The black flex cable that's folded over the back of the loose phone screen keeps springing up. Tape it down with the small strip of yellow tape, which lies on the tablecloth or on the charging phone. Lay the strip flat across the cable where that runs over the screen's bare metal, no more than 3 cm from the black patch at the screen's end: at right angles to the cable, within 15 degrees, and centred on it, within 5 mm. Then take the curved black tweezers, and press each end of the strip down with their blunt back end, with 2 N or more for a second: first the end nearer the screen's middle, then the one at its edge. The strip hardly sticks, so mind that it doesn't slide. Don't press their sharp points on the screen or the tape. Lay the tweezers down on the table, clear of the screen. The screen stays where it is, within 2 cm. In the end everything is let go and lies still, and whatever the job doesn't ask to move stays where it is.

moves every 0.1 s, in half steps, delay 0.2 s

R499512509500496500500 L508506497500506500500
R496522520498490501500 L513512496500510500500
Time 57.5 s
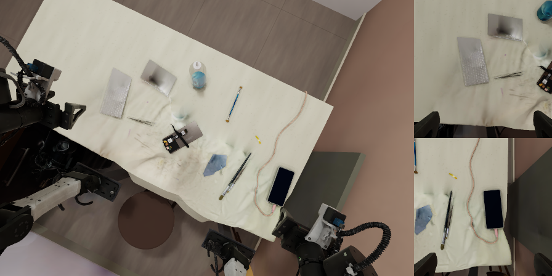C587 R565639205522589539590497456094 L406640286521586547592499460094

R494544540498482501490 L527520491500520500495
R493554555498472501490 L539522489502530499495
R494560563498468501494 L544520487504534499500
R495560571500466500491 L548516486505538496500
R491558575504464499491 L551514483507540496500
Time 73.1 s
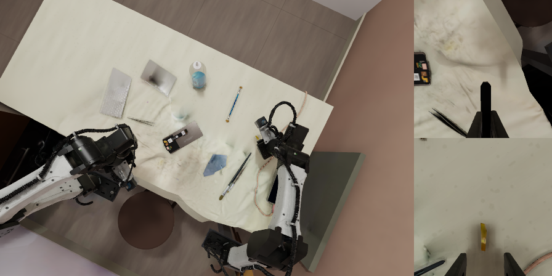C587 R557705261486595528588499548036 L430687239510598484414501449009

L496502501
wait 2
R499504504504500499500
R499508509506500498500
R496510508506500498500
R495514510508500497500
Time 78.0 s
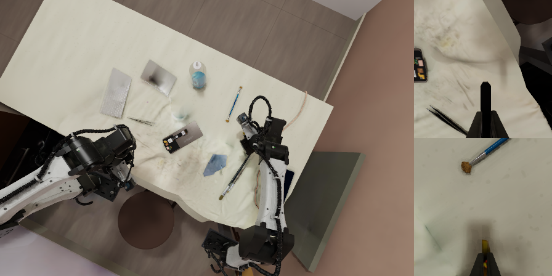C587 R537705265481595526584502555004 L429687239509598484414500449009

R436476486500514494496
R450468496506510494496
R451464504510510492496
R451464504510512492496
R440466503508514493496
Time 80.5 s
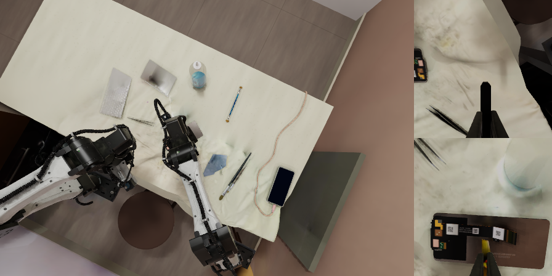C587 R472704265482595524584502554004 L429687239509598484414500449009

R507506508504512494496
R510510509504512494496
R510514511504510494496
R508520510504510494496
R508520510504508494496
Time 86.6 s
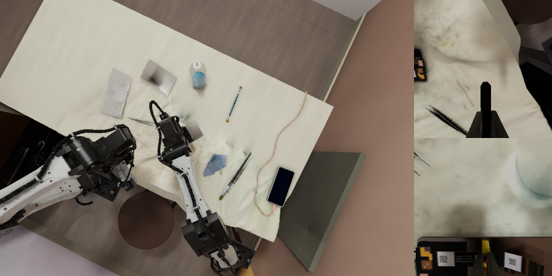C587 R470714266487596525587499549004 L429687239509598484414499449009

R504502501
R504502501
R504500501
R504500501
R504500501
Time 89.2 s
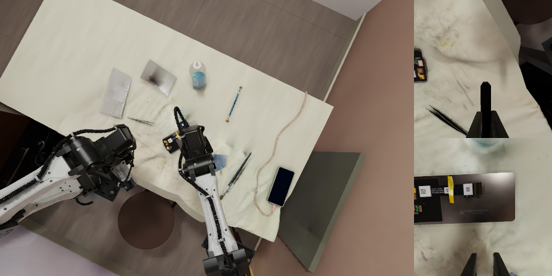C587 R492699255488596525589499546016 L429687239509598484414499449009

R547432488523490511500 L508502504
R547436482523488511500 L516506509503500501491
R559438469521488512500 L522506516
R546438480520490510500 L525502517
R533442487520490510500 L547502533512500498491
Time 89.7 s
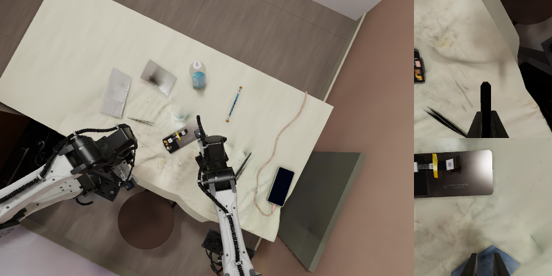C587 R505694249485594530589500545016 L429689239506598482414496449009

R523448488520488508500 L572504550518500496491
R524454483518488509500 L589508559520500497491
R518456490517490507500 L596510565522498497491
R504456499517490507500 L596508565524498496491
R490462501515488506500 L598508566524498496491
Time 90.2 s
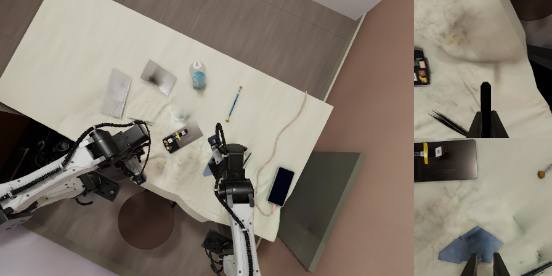C587 R514690246483592534589500545016 L437693245500599485414492449009

R490464501513490506500 L577504552521498493491
R490464501513492506500 L577506552520498496491
R492464503513492506500 L579506554520498497491
R492464503513492506500 L594508559520500497491
R492464503512492504500 L575506547518500496491
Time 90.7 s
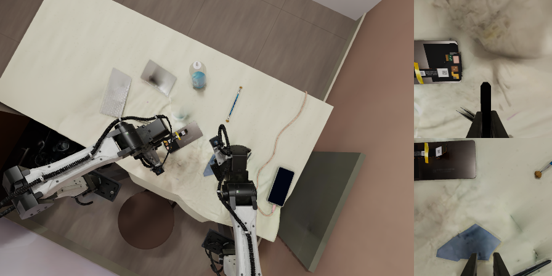C587 R514690245482592535589500547016 L450696254498600493415494447009

R492464503512492504500 L567506541518500498491
R494464502512494504500 L561506538516500499491
R494464502512494504500 L563508538516500499491
R494464502512494504500 L553508533515500499491
R494464502512494504500 L546504529514500497491
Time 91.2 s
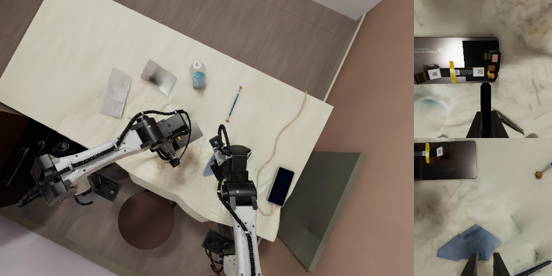C587 R514690245482592535588500547016 L461700261496600498415496447009

R492464503512494504500 L542500526512500498491
R494468502512494504500 L535498518511500496491
R496478501509496503500 L530502513510500499491
R499488503505496503500 L525506511510502499491
R499490503 L527510512510502499491
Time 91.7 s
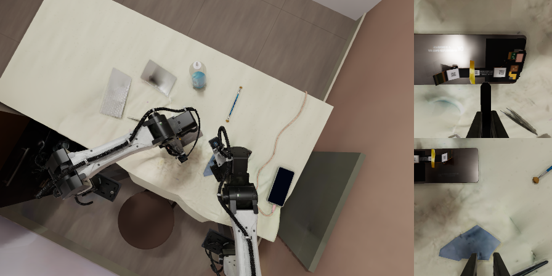C587 R513687246480590538588499548016 L465702264495600502415497447009

R499490503 L528510514509502497491
R498492501 L530510515511500496491
R498492501 L532504514511500494491
R499490503 L532500513510500492491
R498490501 L531496511510502492491
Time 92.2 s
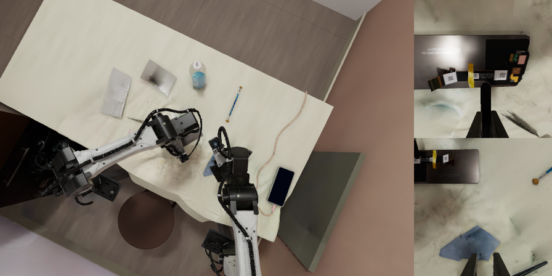C587 R513687246480590538587499549016 L465705264492600502415494447009

R498492501 L529494511510502492491
R499492503 L529494511508502493491
R498492501 L527494512508502493491
R498492501 L529494511508502493491
R498492501 L527494510508502493491
R498492501 L527494510508502493491
R499490503 L527496510508502493491
R501492502 L527496510508502493491
R501492502 L527496510508500493491
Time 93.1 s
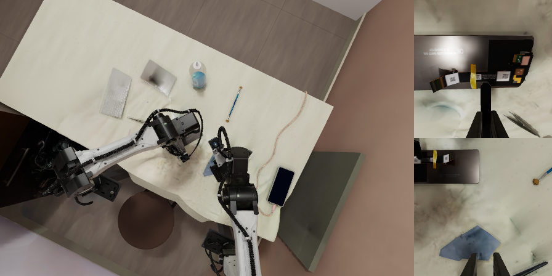C587 R513687246479590538587499549016 L466705265492600503415495447009

R501492502 L527494510508502493491
R498492501 L527494510508502493491
R499492503 L527494510508502493491
R501492502 L527494510508502493491
R501494502 L527496510508502493491
R501496502 L524496509506500494491
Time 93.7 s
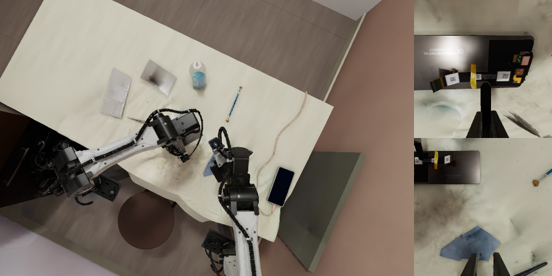C587 R513686246479590538587500549016 L466705265493600504415496447009

R501496502 L515498506505500496491
R501496502 L510500505
R501496502 L508500506
R501496502 L509500503
R500496500 L509500503
R499496503 L509500503
L509500503
L509500503
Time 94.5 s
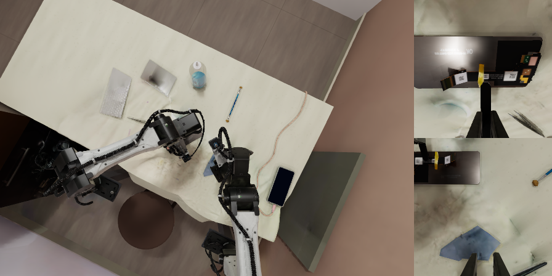C587 R513686246479590539587499549016 L468704265494600505415498447009

L508500504
L506500504
L503500503
L503500503
L503508503
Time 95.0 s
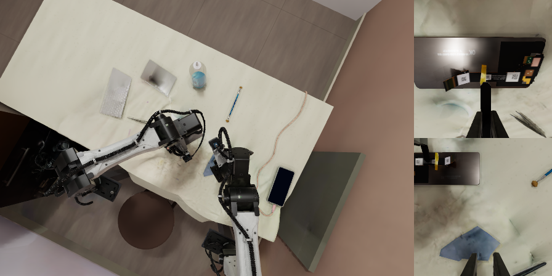C587 R513686246479590539587499549016 L469704266495600506415499447009

L503514503
L501516504
L499520503
L496524501
L494528500
L489528498
L486528496
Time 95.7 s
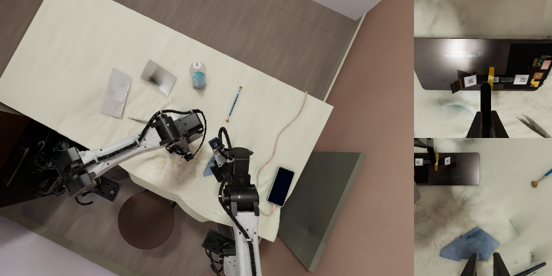C587 R513686246479590539587499549016 L471706267497600508415502447009

L486522496
L486520496
L486518496
L486516496
L486516496
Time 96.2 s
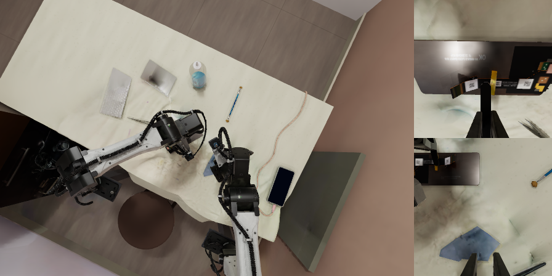C587 R513686246479590539587499549016 L471708267498600508415502447009

L485516494
L485516494
L485514494
L485514494
L485514494
L485514494
L485514494
L486512496
L491508499
L496504501
hold
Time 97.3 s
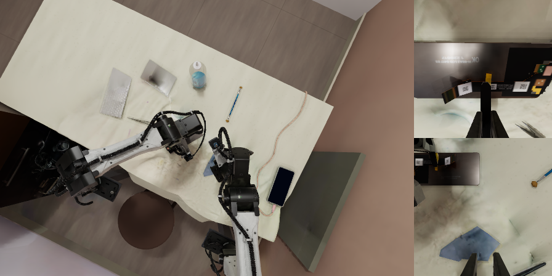C587 R513686246479590539587499549016 L469709266495600507415500447009

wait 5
L496508499499500503491
L496514499
L497518497497500505491
L497518497
L497516499497500505491
L496518499497500505491
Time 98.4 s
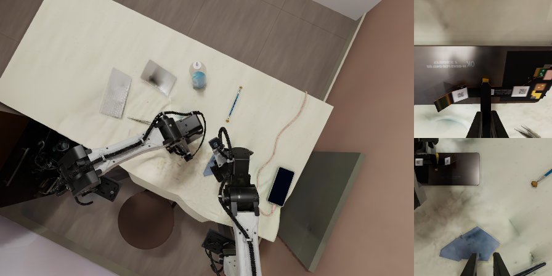C587 R513686246479590539587499549016 L469712266494600506415498447009

L496518499
L497518499
L497516499
L496516499
L496516499
L496516499
L497516499
L497516499
L497516499
L496516499
L496516499
L497516499
L497516499
L497516499
L496516499
L497516499
L496516499
L497516499
L496516499
L497516499
L497516499
L497516499
L501498502500500500491
L503480503503500495491
L504470505
L502462506
L493462517
L487462525
L486462528
L485466530
L487470525
L490474520
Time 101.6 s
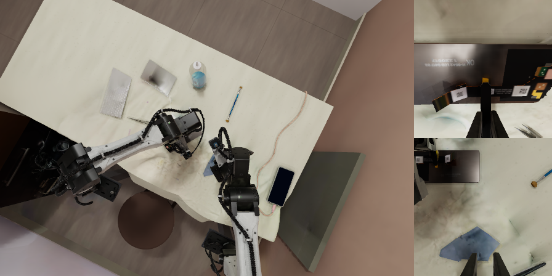C587 R513686246479590539587499549016 L467711269494600506416498446009

L491476518503504495491
L492476515503504495491
L496482514503504495491
L496488512
L497490509
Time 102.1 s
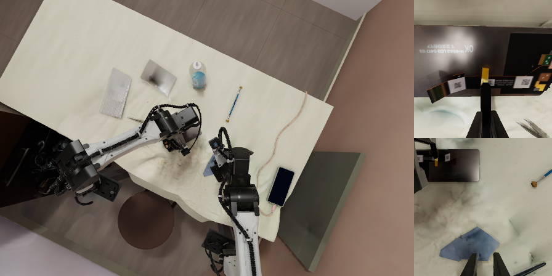C587 R513686246479590539587499549016 L466711271493600505416497446009

L497488509
L497488509
L497488509
L497488509
L497488509
L497488509
L497488509
L497488509
L500484506
L503480503504500494491
L503470503503502495491
L502462506
L498460513
L496460520
L496460518
L494466521
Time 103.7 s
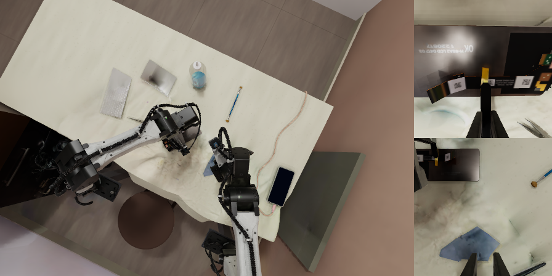C587 R513686246479590539587499549016 L466711271494600506415498447009

L498470518
L498474518
L501474515
L503480514
L504486511
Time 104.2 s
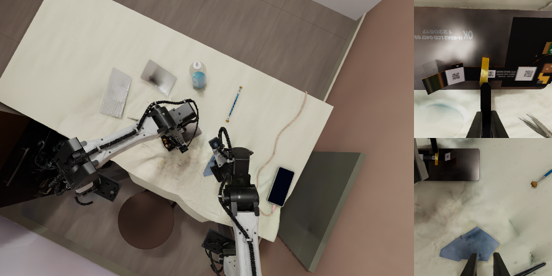C587 R513686246479590539587499549016 L464711274494600505416498446009

L504488511
L504486511
L501486510
L501486508
L500486506
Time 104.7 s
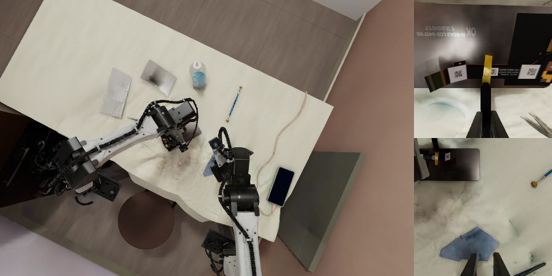C587 R513686246479590539587499549016 L464712274494600506416499446009

L500486506
L500486506
L500488506
L500486506
L501488504
L501488504
L501488504
L501488504
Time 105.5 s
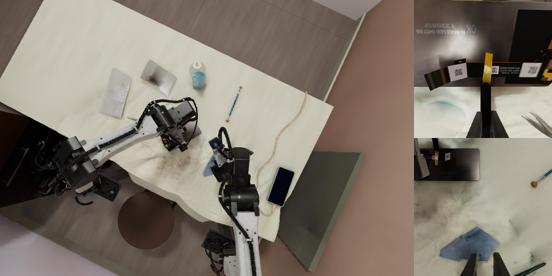C587 R513686246479590539587499549016 L464712275495600506415499447009

L501488504
L501488504
L501488504
L501488502
L503488501
L503488501
L503488501
L503488501
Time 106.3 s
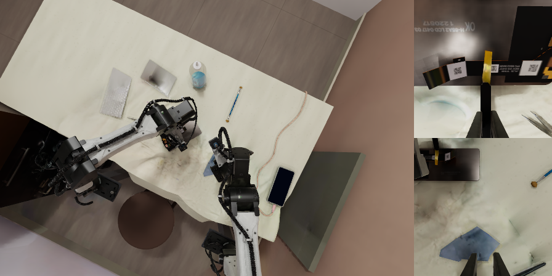C587 R513686246479590539587499549016 L464711275495600506415499448009

L503488501
L504488501
L502488499
L502490499
L502492499
L502494499
L502494499
L502494499
L499502498499500503491
L497510499
L497514497497500505491
L495520497497500505491
L494524496496500506491
L494530496496500508491
L492534494494500508491
L492534494494500508491
L492534494494500508491
L492534494494500508491
L492534494494500508491
L494530496494500508491
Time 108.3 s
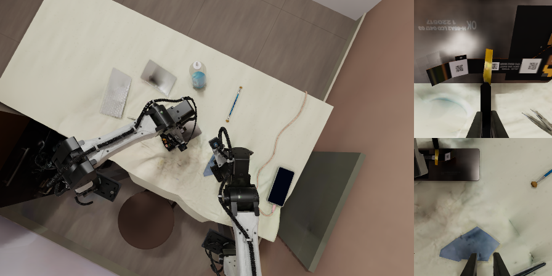C587 R513686246479590539587499549016 L464711275495600506415499448009

L494524496496500506491
L494524496496500506491
L494524496496500506491
L494524496496500506491
L494524496496500506491
L494524496496500506491
L494524496496500508491
L494524496496500508491
L494524496496500506491
L494524496496500506491
L494524496496500506491
L494524496496500506491
L494524496496500506491
L494524496496500506491
L494524496496500508491
L494524496496500508491
L494522496496500506491
L497504499501500502491
L503484503503500497491
L506474504504500494491
L506462506508500491491
L509448508509500489491
L511436509512500485491
L510424509504496482491
L507416508496492480491
L492424515482486477491
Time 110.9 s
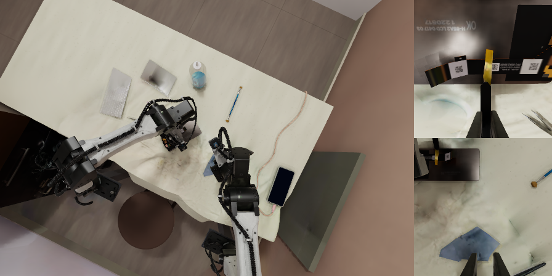C587 R513686246479590539587499549016 L464710276496600507415501448009

L481432519470482472491
L467448520463480470491
L460460518459482467491
L463470517459484465491
L465476516460484463491
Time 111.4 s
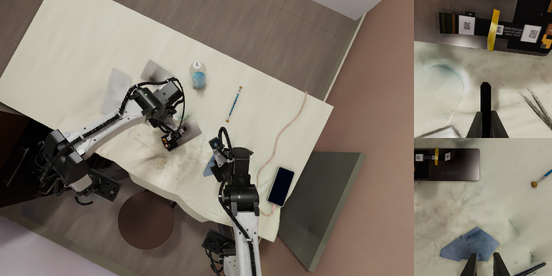C587 R513686246479590539587499549016 L457706284506600493424500435009

L472500510461486465491
L478526503464488468491
L496548487471496476491
L509558478480502484491
L521542482489504487491
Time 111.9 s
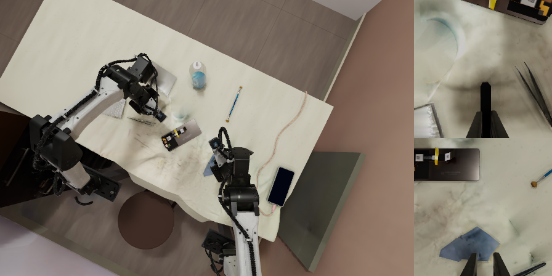C587 R513686246479590539587499549016 L447709290524594476433498426009

L528524490496502487491
L527512493498502488491
L525508492496502489491
L521506489495502491491
L519506487496502493491
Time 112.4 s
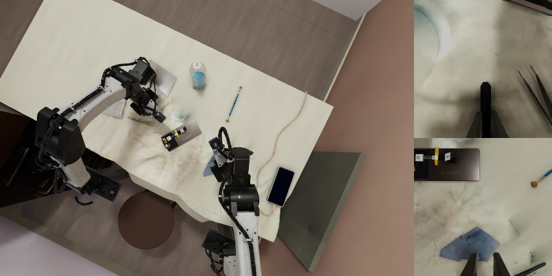C587 R513686246479590539587499549016 L447715289526593474432498426009

L517506488496502493514
L517506488494502494505
L515504489494502494500
L515504487494502496500
L514504485492502496500
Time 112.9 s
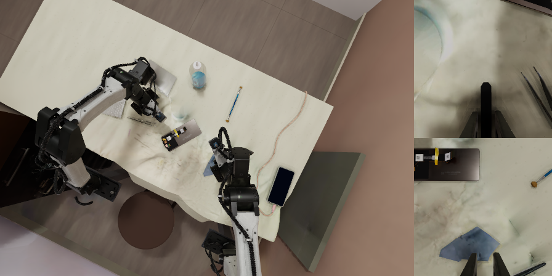C587 R513686246479590539587499549016 L448716290527593474432500426014

L514504485492500496500
L514504485492500496500
L512504485492500496514
L512504485492500496514
L514504485494500496508
L513504487494502496500
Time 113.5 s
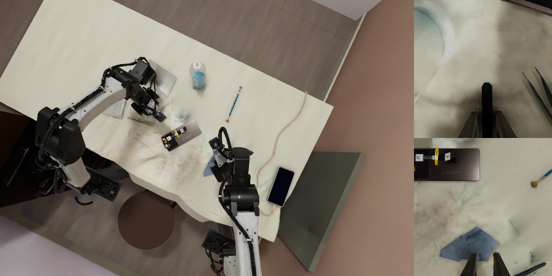C587 R513686246479590539587499549016 L448716289528593474432499426027

L513504487494502496500
L513504487494500496500
L513496487494500496500
L513486487494500496500
L513464487494500496500
L513442487494500496500
L513406487494500496509
L515374489496500495509
L515358487496500495511
L510350480496500495507
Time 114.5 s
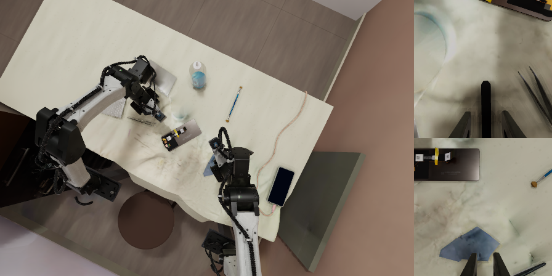C587 R513686246479590539587499549016 L448710290527592473432498427035

L506372473494500496507
L502394468494500496500
L501420466494500496500
L505432471494500496500
L508436478498500494500
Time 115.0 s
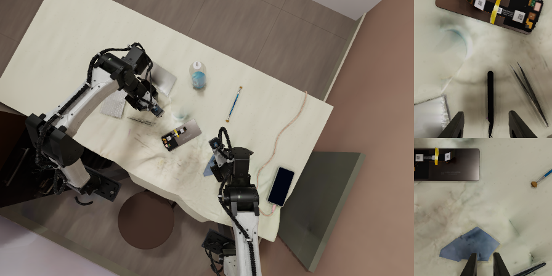C587 R513686246479590539587499549016 L448696291526592472432497427045

L511438482500500494500
L510446480500500494500
L510450480500500494500
L511450482501500491500
L511450484501500491500
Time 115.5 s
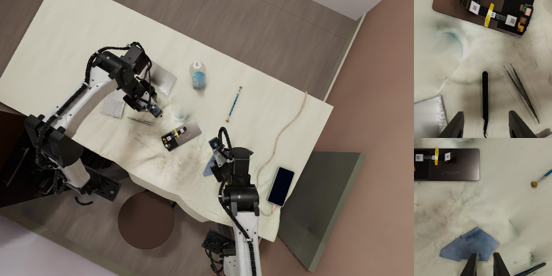C587 R513686246479590539587499549016 L448695290526592471432496427045

L511450484501500491500
L511450484501500491500
L511450484501500491500
L511450484501500491500
L511452484502500493500
L513464487500500494500
L509482490
L504498494
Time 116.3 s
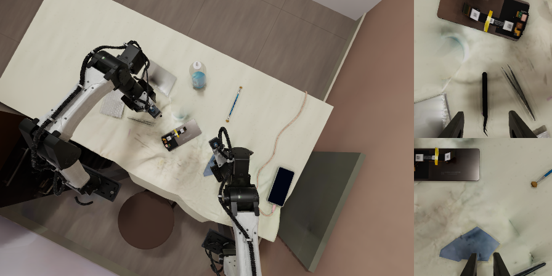C587 R513686246479590539587499549016 L449689289528592473432499427045

L503500495
L503502497
L503502497
L503502497
L504502499
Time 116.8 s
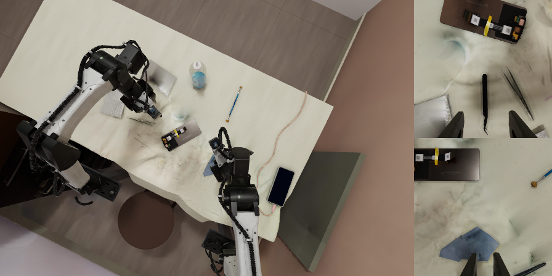C587 R513686246479590539587499549016 L449688288528592472432499427045

L503502497
L503502497
L504502499
L504502499
L504502499
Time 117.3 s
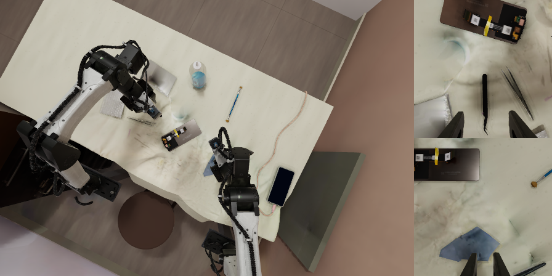C587 R513686246479590539587499549016 L449688288528592472432499427045

L503502497
L503502497
L504502499
L504502499
L504502499
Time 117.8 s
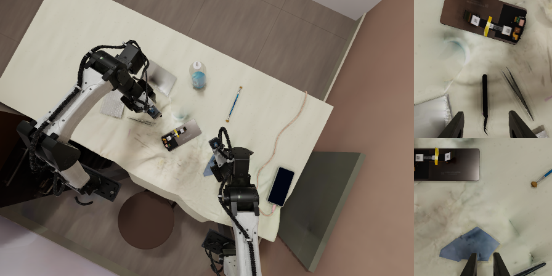C587 R513686246479590539587499549016 L449688288529592472432499427045

L504502499
L504502499
done
